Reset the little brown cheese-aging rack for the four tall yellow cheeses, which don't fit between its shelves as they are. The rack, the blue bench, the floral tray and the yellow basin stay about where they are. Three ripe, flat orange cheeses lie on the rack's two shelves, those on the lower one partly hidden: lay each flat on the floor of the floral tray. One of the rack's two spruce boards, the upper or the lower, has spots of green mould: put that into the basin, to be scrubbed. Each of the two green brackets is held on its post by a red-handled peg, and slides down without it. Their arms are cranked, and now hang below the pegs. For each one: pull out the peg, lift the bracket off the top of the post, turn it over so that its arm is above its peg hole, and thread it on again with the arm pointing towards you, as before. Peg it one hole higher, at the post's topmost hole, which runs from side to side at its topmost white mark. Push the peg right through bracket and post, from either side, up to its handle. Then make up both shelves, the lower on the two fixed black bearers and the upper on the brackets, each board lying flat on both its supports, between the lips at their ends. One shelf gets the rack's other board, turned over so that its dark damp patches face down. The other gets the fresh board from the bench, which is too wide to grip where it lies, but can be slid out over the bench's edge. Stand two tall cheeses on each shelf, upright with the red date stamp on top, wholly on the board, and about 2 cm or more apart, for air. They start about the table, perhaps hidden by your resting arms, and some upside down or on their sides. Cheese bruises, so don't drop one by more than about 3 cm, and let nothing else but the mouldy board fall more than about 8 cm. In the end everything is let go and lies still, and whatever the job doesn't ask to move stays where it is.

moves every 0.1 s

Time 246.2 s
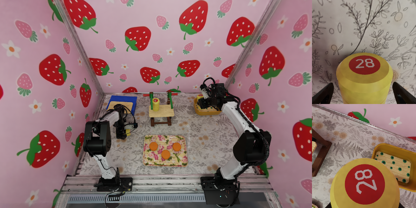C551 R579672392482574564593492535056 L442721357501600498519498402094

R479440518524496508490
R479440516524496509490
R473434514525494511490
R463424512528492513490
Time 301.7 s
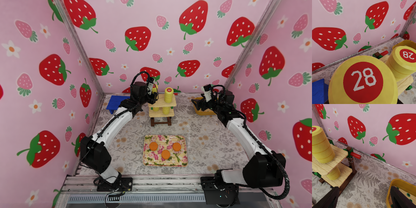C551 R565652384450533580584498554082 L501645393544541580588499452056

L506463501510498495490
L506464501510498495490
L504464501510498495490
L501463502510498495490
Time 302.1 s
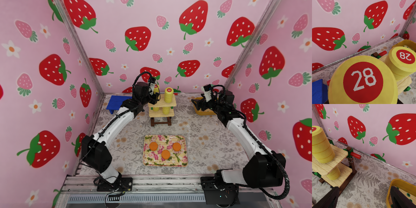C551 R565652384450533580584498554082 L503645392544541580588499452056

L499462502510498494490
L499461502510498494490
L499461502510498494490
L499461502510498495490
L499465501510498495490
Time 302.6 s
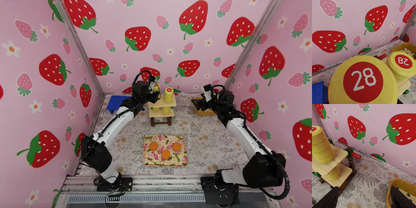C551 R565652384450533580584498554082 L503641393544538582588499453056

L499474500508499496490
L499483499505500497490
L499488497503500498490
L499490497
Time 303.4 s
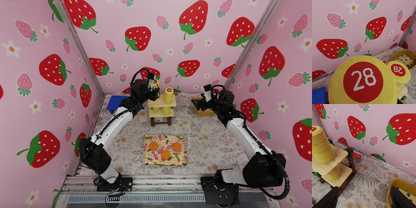C551 R565652384450533580584498554082 L503635393544531584589499454056

L501503500
L501504501
L501504501
L501503501
L500503501
L500503501
L500503501
L500503501
L500503501
L500503501
L500513500500498501490
L499522500500496501490
L499533499500495500490
L498538498499494500490
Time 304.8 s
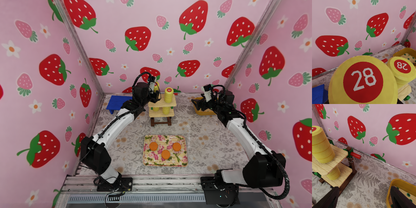C551 R565652384450533580584498554082 L504643393542533585590500456056

L496524498501495499490
L496512498503495498490
L496505499505495497490
L496507497505495498490
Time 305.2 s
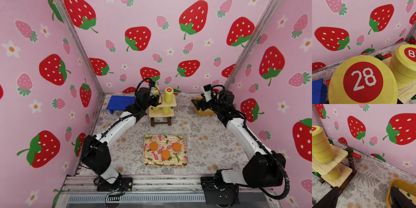C551 R565652384450533580584498554082 L503649393538534586591500459056

L496505497503496498490
L496505497503497498490
L496503498503498498490
L496504497502498499490
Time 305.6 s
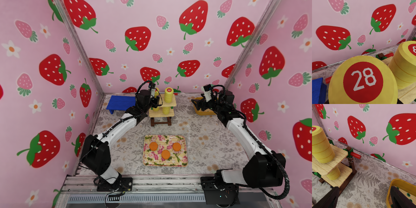C551 R565652384450533580584498554082 L503652393536532587592500462056

L497506496
L497507496
L498507496
L498508496
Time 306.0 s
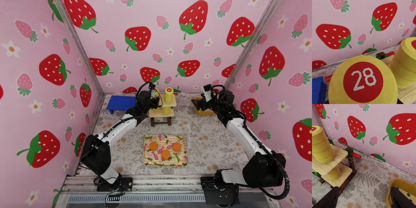C551 R565652384450533580584498554082 L503654393536532588593500462056

L498508497
L498506497
L498506497
L498504497
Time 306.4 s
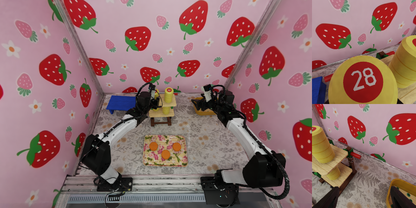C551 R565652384450533580584498554082 L503654393536532588593500462056

L497504497
L497505496501500500527
L498505496500500500527
L497505496500500500519
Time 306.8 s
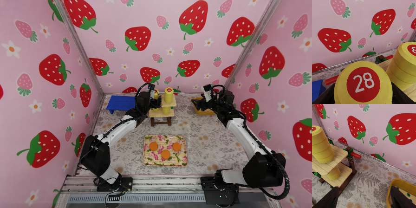C551 R565652384450533580584498554082 L503650393537526589593499462081

L498514497496500502500
L499523498494500504500
L499523499493500504500
L499520500494500503500
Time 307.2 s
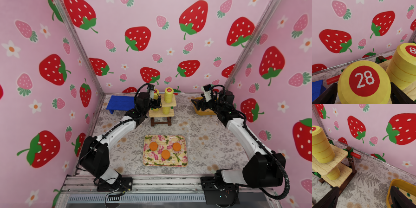C551 R565652384450533580584498554082 L502651393536526589593499463082

L500516500495500503500
L501513501496500502500
L501510501497500502500
L501507501
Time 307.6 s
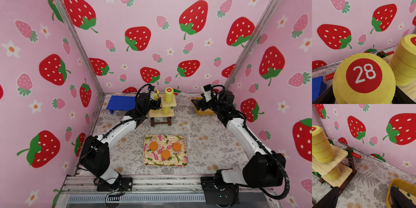C551 R565652384450533580584498554082 L502655392536531588593500463082

L500502501
L500498501
L500497501
L500497501
L500497501
L500497501
L500497501
L501497501
L501497501
L500497501
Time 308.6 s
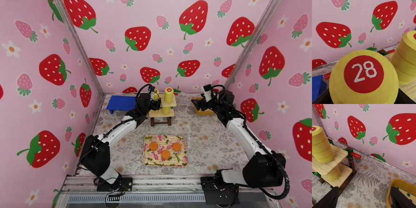C551 R565652384450533580584498554082 L502656392535532588593500463082

L500496500
L500496500
L500496500
L500496500
L500496500
L500496500
L500496500
L500497500
L500497500
L500497500
L500498500
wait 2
L498498494
L496498488
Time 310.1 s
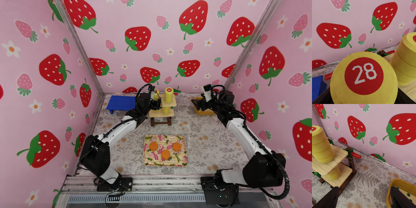C551 R565652384450533580584498554082 L502655392535531588593500463082

L493498483
L492499478
L490502473
L489505470
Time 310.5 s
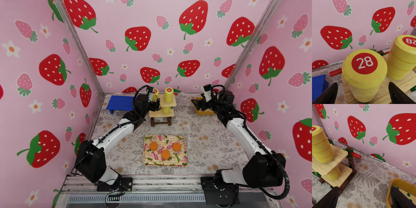C551 R565652384450533580584498554082 L500652387536528589593500463082

L477507475
L466506481497500501500
L458508488496501502500
L456510493496501502500
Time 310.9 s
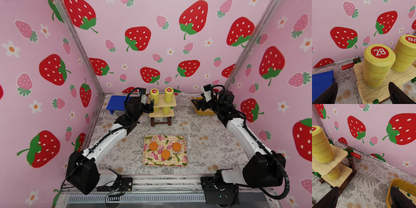C551 R565652384450533580584498554082 L489648383533526591594499466082

L465513494495503503500
L480517492495505503500
L487517491495506503500
L488517490495505503500
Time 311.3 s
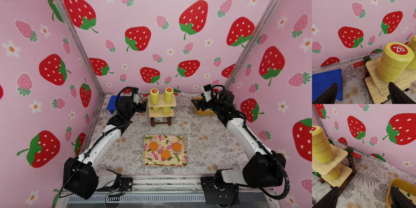C551 R565652384450533580584498554082 L480648383533526590594499466082

L487515490495504503500
L488513490496504502500
L490514491496504502500
L494516492495503502500
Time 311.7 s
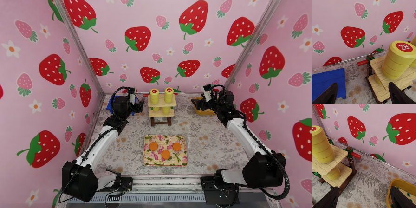C551 R565652384450533580584498554082 L476647382534526590594499465082

L495516492495503502500
L494516491495503502500
L491514491496503502500
L492514492496503502500
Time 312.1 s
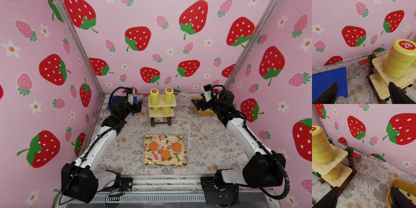C551 R565652384450533580584498554082 L474647382534527590594499465082

L496514492496503501500
L500516493496503501500
L501516493496503501500
L500515493496502501500
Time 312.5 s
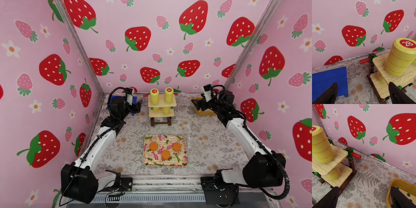C551 R565652384450533580584498554082 L473648381535527590593499464082

L500513494496502501500
L500511495497501501500
L500507497
L500505498
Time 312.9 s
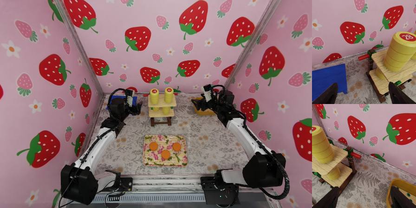C551 R565652384450533580584498554082 L473651380536530588593499463082

L500502499
hold
hold
hold
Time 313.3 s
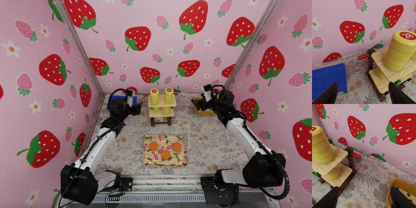C551 R565652384450533580584498554082 L473651380536530588593499463082

hold
hold
hold
hold
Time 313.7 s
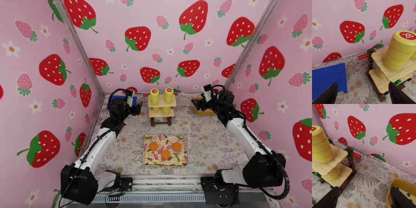C551 R565652384450533580584498554082 L473651380536530588593499463082

hold
hold
hold
hold
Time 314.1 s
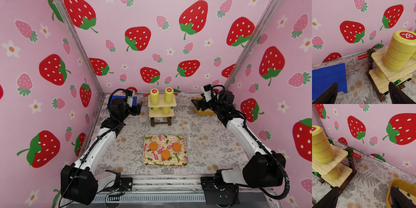C551 R565652384450533580584498554082 L473651380536530588593499463082

done
